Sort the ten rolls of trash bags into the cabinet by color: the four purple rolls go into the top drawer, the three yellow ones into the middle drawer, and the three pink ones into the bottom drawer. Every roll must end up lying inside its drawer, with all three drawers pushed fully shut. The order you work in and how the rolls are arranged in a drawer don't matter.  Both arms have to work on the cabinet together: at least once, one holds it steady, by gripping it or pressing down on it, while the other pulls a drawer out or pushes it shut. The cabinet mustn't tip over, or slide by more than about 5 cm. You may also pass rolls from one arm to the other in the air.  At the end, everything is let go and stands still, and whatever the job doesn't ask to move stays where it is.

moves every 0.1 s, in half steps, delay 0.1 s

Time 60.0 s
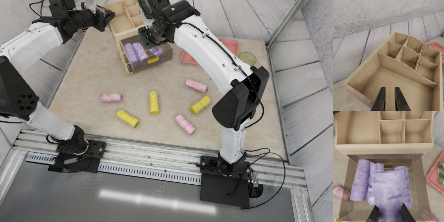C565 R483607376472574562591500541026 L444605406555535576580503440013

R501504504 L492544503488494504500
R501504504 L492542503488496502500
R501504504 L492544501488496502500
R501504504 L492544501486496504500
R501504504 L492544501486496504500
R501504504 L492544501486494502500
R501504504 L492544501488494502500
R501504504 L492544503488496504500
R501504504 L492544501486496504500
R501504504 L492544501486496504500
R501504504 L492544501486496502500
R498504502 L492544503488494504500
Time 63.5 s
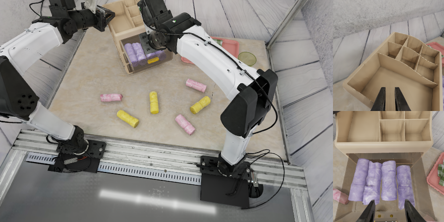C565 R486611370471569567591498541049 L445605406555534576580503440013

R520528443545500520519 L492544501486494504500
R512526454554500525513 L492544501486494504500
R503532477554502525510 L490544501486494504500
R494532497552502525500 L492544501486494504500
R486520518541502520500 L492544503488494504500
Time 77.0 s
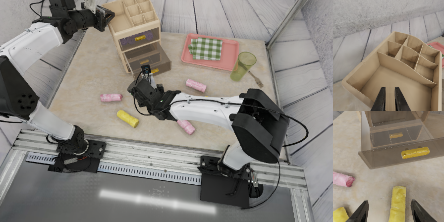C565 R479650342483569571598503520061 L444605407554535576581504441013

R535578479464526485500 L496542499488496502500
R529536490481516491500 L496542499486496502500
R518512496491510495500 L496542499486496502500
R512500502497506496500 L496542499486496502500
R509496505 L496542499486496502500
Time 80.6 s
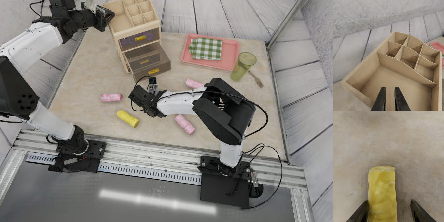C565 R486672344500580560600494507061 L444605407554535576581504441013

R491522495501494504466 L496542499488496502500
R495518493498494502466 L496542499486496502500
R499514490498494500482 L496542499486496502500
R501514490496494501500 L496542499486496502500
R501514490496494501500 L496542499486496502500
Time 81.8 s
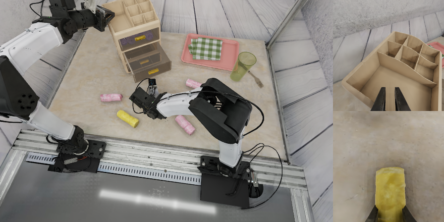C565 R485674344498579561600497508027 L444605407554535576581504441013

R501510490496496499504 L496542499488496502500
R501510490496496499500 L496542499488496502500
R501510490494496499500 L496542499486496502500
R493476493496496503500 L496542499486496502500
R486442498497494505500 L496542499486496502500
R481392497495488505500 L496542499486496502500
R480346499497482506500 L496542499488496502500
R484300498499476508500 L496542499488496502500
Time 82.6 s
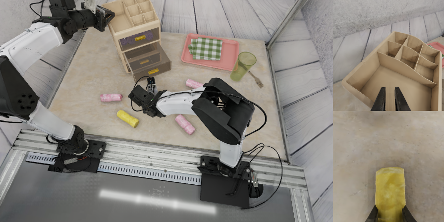C565 R483666344496581558599496512027 L444605407554535576581504441013

R493286491499470506500 L496542499486496502500
R489314510498466498500 L496542499486496502500
R482348529495464493500 L496542499486496502500
R465400567495464491500 L496542499486496502500
R452442593495466491500 L496542499488496502500
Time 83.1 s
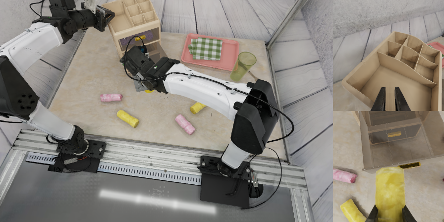C565 R478630351482578560596502526027 L444605407554535576581504441013

R450486594495470491500 L496542499488496502500
R451502582495474493500 L496542499486496502500
R461496550495480497500 L496542499486496502500
R466482533500486500500 L496542499486496502500
R482476513502492502500 L496542499486496502500
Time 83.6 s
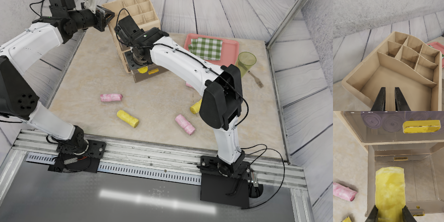C565 R469629371479581555592498538027 L444605407554535576581504441013

R490476503503498504500 L496542499488496502500
R494480499 L496542499488496502500
R494478501 L496542499486496502500
R492478501505500505500 L496542499486496502500
R490476503505500505500 L496542499486496502500
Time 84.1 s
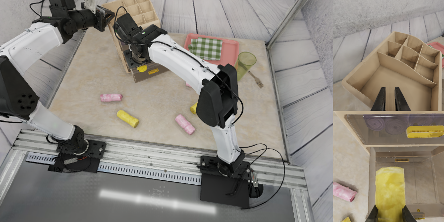C565 R469629371480582554592497539027 L444605407554535576581504441013

R490476503505498505500 L496542499486496502500
R490476503505498505500 L496542499488496502500
R490476503505500505500 L496542499488496502500
R490476503505500505500 L496542499486496502500
R490476503505500505500 L496542499486496502500
R490476503505500505500 L496542499486496502500
R490476503505500505500 L496542499488496502500
R492480503505500505500 L496542499488496502500
R494490501 L496542499486496502500
R498494500 L496542499486496502500
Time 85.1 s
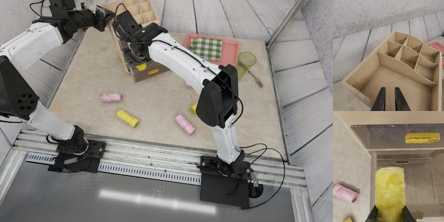C565 R469627371478581555592498539027 L444605407554535576581504441013

R496494501 L496542499486496502500
R498494500 L496542499486496502500
R496496501 L496542499488496502500
R498494500 L496542499488496502500
R498496500 L496542499486496502500
R498496500 L496542499486496502500
R496494501 L496542499486496502500
R496494501 L496542499486496502500
R496494501 L496542499488496502500
R498494500 L496542499488496502500
R498494500 L496542499486496502500
R492500515500498502500 L496542499486496502500
R486506528 L496542499486496502500
R474524548503496504500 L496542499488496502500
R472546558503498504500 L496542499488496502500
R483574541500498500500 L496542499486496502500
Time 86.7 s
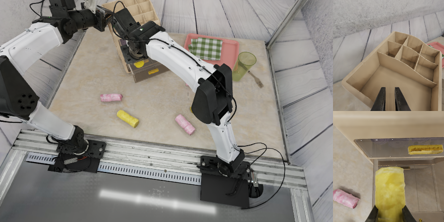C565 R466629377478580556592498539027 L444605407554535576581504441013

R493588521498496500500 L496542499486496502500
R497574505 L496542499486496502500
R496558503 L496542499486496502500
R491522509507498509500 L496542499488496502500
R491508511507498509500 L496542499488496502500
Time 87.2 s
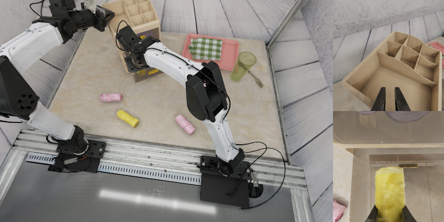C565 R466647378480582553592497539027 L444605407554535576581504441013

R495496509507498509514 L496542499486496502500
R499490504505498507512 L496542499486498502500
R500490502503498506513 L496542499486498502500
R499486496501496506505 L496540499488498502500
R501460490501496506500 L496540499488498502500
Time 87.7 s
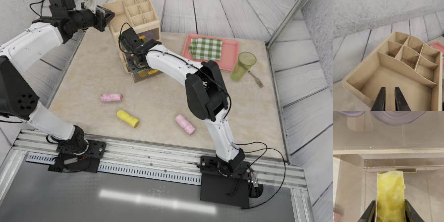C565 R467648381479581556592497538042 L444605407554535576581504441013

R498432484503496506500 L496540499488498502500
R505398461503498506500 L496542499486498502500
R512368442505498505500 L496542499486498502500
R523384416502498502500 L496542499486498502500
R529412401500496498500 L496540499488498502500
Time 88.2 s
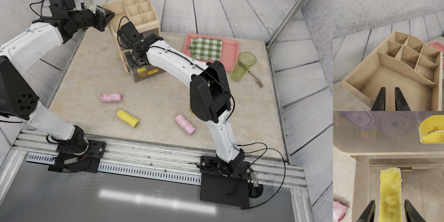C565 R467635376477579556592498540043 L444605407554535576581504441013

R515464377495484497500 L496540499488498502500
R498512357491472495500 L496540499488498502500
R480546341491460495510 L496542499486498502500
R463552338494450499510 L496542499486498502500
R461562348499446504511 L496542499486498502500
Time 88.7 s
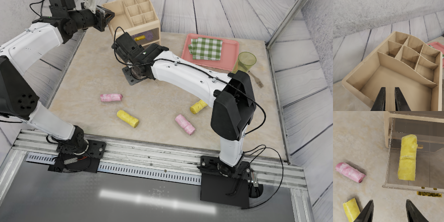C565 R467635351473582550585496552050 L444605407554535576581504441013

R463568362503444510506 L496540499488498502500
R465574380506448513505 L496540499488498502500
R465572392506452517500 L496540499488498502500
R460564417506462517500 L496542499486498502500
R461558437504470516500 L496542499486498502500
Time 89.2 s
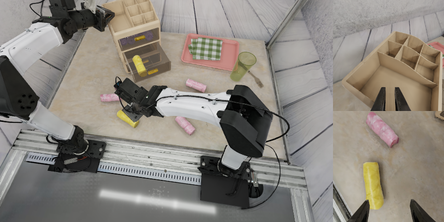C565 R464656322460584536562497578060 L444605407554535576581504441013

R463536467504482514500 L496542499486498502500
R471532482503488510500 L496540499488498502500
R483520496501496506500 L496540499488498502500
R494508503501500504500 L496540499488498502500
R498504500 L496542499486498502500
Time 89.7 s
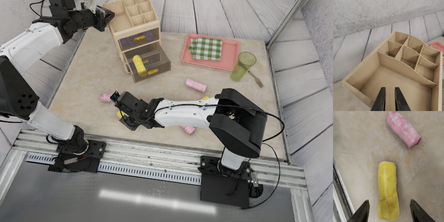C565 R458659320452580536558498581060 L444605407554535576581504441013

R500506498 L496542499486498502500
R501506496 L496542499486498502500
R501506496 L496540499488498502500
R501508496 L496540499488498502500
R501508494 L496540499488498502500
R501508494 L496542499486498502500
R501508494 L496542499486498502500
R503508495 L496542499486498502500
R503508495 L496540499488498502500
R503508495 L496540499488496502500
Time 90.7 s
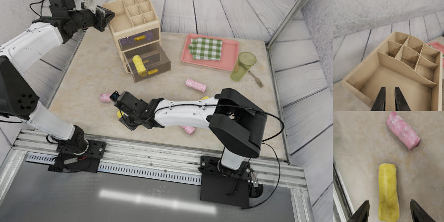C565 R458659320451579536558498581060 L444605407554535576581504441013

R503508495 L496540499488498502500
R503508495 L496542499486498502500
R503508495 L496542499486498502500
R503508494 L496542499486498502500
R505508493 L496540499488498502500
R503508495 L496540499488496502500
R505508495 L496540499488498502500
R505508495 L496542499486498502500
R505508495 L496542499486498502500
R505508495 L496542499486498502500
R503510494 L496540499488498502500
R503508494 L496540499488498502500
R503508495 L496540499488496502500
R506508497 L496542499486498502500
R483506508498496502500 L496542499486498502500
R462506517501494506500 L496542499486498502500
R453526523501494506500 L496540499488496502500
R451538527503494508500 L496540499488496502500
R476550515501496504500 L496540499488498502500
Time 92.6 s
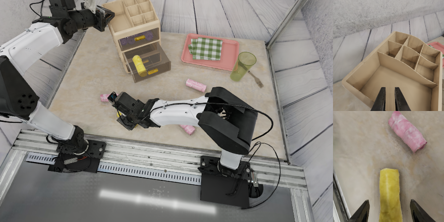C565 R453664322451580535557499582060 L444605407554535576581504441013

R497558505498496500500 L496542499486498502500
R502542500 L496542499486498502500
R506536499 L496542499486496502500
R502524502500498500467 L496540499488496502500
R500512502500498500467 L496540499488498502500
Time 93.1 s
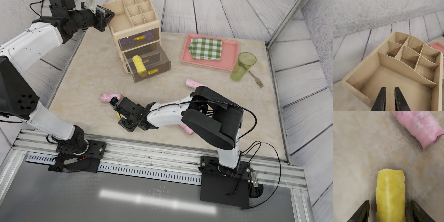C565 R453673322450580534556499583045 L444605407554535576581504441013

R502508502500500500483 L496542499488498502500
R504508501 L496542499486498502500
R504508501 L496542499486498502500
R504508501 L496542499486498502500
R504508501500500500492 L496540499488496502500
R504508501500498498492 L496540499488498502500
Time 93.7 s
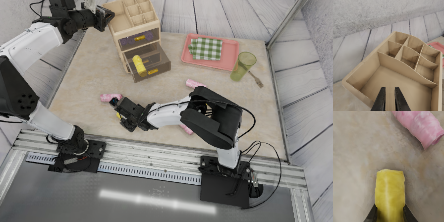C565 R453673322450579534556499583028 L444605407554535576581504441013

R504508501500498498493 L496540499488498502500
R504508501500500498494 L496542499486498502500
R504506501500500498494 L496542499486498502500
R504506501500500498504 L496542499486496502500
R504506499 L496540499488498502500
R504506499 L496540499488498502500
R503476508500500500500 L496542499488498502500
R502444514501502504500 L496542499486496502500
R521408533501510504500 L496542499486496502500
R539372549503516504500 L496542499486498502500
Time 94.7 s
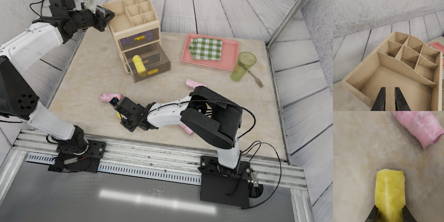C565 R454672323452581534557499582027 L444605407554535576581504441013

R560340568505528507500 L496542499488498502500
R575328574507534507500 L496542499488498502500
R589336574505540503500 L496542499486496502500
R599348571502544498500 L496542499486496502500
R602368577497546494500 L496542499486498502500
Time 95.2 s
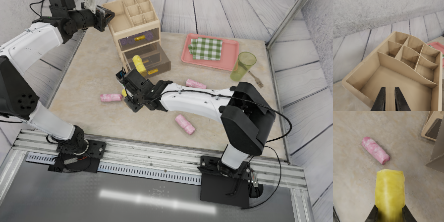C565 R466642339455576547572500569027 L444605407554535576581504441013

R604382582495546493500 L496542499488498502500
R601412601493544493500 L496540499488498502500
R595438616493542493500 L496542499486498502500
R575474621491532491500 L496542499486498502500
R561502617489524491500 L496542499486496502500
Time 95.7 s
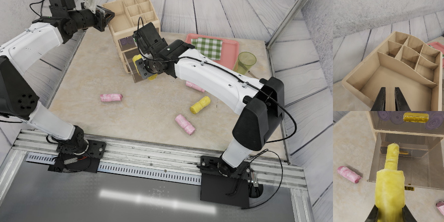C565 R481623364470576557589501546027 L444605407554535576581504441013

R547508594491514493500 L496540499488498502500
R535500576495506495500 L496540499488498502500
R521490550 L496540499488498502500
R511484533 L496542499486496502500
R506494511 L496542499486498502500
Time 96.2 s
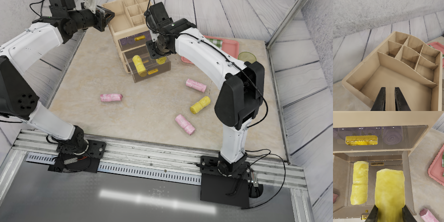C565 R489626381478579557593499538027 L444605407554535576581504441013

R504502499496496499500 L496542499486498502500
R501502496 L496540499488498502500
R501502496 L496540499488498502500
L496540499488498502500
L496542499486496502500
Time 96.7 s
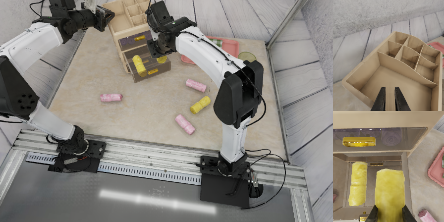C565 R489626381477580556592499539027 L444605407554535576581504441013

L496542499486496502500
R502498500 L496542499486496502500
R502496500 L496542499488498502500
R502494502 L496542499488498502500
R502492502 L496542499486498502500
R501490504 L496542499486498502500
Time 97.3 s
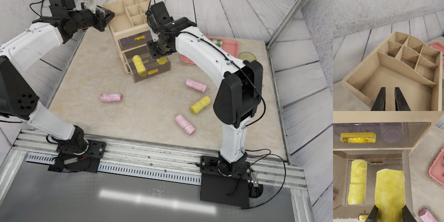C565 R489627380478581555592499539027 L444605407554535576581504441013

R501490504 L496542499486498502500
R501490504 L496540499488498502500
R501490504 L496540499488498502500
R501490504 L496540499488498502500
R500492502 L496542499486498502500
R500496502 L496542499486498502500
L496542499486498502500
L496540499488496502500
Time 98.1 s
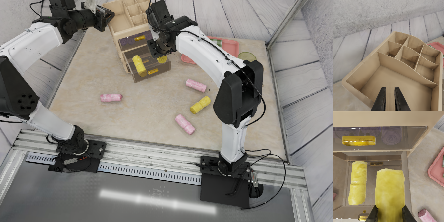C565 R489626381477580555592499539027 L444605407554535576581504441013

R494504515 L496540499488496502500
R490510530502502498500 L496540499488498502500
R481526551504502499500 L496542499486498502500
R478542562504500501500 L496542499486498502500
R488574542502500500500 L496542499486496502500
R497594523500500500500 L496540499488496502500
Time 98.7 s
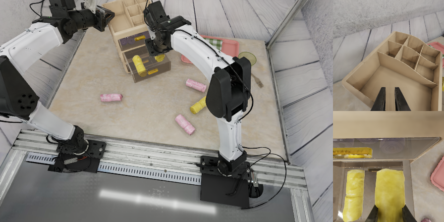C565 R486634389478581555592498539027 L444605407554535576581504441013

R499582506 L496540499488496502500
R496564503 L496542499488498502500
R491536509507498505500 L496542499486498502500
R491526511507500505500 L496542499486498502500
R491514507506500503514 L496542499486498502500
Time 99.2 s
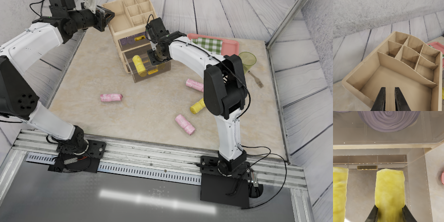C565 R487646388479582554592498539027 L444605407554535576581504441013

R490508503504500501511 L496540499488496502500
R490506499502500500513 L496540499488496502500
R494506497502502498505 L496540499488496502500
R497472492502502500500 L496542499486496502500
R501438490504504499500 L496542499486496502500
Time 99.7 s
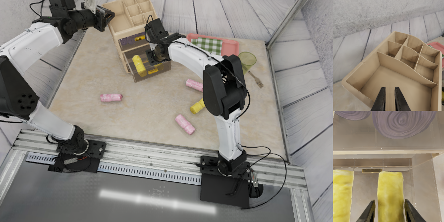C565 R485646389476580555592500540043 L444605407555535576580504441013

R513408466 L496542499486496502500
R524390442502504500500 L496542499488496502500
R550412408498514498500 L496542499488496502500
R564434392497524496500 L496542499486496502500
R595478370495552495505 L496542499486496502500
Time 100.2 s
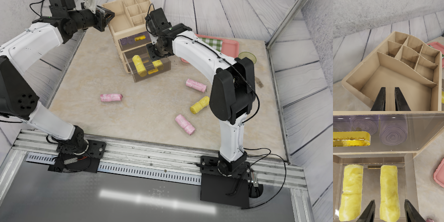C565 R490631380478580556593500537043 L444605407555535576580504441013

R616510363493576495505 L496542499486496502500
R635540366495602495508 L496542499488496502500
R645550381499618496506 L496542499488496502500
R649562396508628497508 L496542499486496502500
R652572400509630495506 L496542499486496502500
